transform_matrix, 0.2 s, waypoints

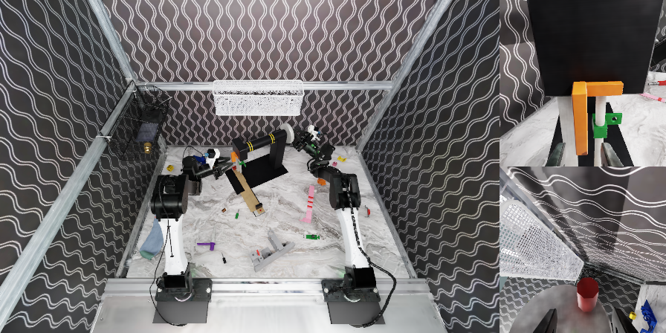R 654 -149 200, 57 74 35, 34 18 -93, 44. L 504 164 155, 45 -89 0, -89 -45 -2, 29. Camera -125 62 900, 63 0 -78, 0 -100 0
right matrix: 0.748 0.336 0.572 0.654 -0.647 0.178 0.741 -0.149 0.147 -0.925 0.350 0.200; gripper: 0.044
left matrix: -0.020 -0.893 0.449 0.504 -0.005 -0.449 -0.894 0.164 1.000 -0.020 0.004 0.155; gripper: 0.029

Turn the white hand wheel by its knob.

right matrix: 0.741 0.300 0.601 0.669 -0.662 0.171 0.730 -0.138 0.116 -0.939 0.325 0.196
left matrix: -0.003 -0.888 0.461 0.511 -0.006 -0.461 -0.888 0.152 1.000 -0.006 -0.004 0.152; gripper: 0.028
